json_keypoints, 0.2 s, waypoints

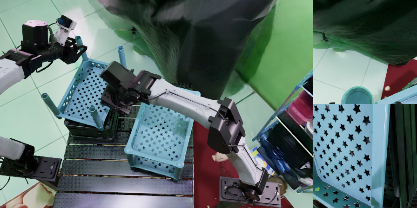R 202 125 171, 10 57 -82, -16 -80 -58, 37. L 400 261 235, 73 -44 -52, -51 -86 0, 54. Camera -216 -87 984, 48 5 -88, 11 -99 0
{"right": {"points": [189.8, 56.8, 268.6, 206.4, 147.7, 187.0, 197.2, 102.4, 154.3]}, "left": {"points": [312.4, 313.8, 297.8, 381.2, 229.5, 235.2, 419.0, 292.7, 235.1]}}

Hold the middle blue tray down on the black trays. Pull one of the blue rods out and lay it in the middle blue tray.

{"right": {"points": [190.2, 55.8, 250.3, 206.3, 145.6, 167.4, 198.0, 100.2, 135.6]}, "left": {"points": [318.8, 312.7, 295.0, 389.4, 229.1, 233.2, 426.7, 293.8, 233.3]}}
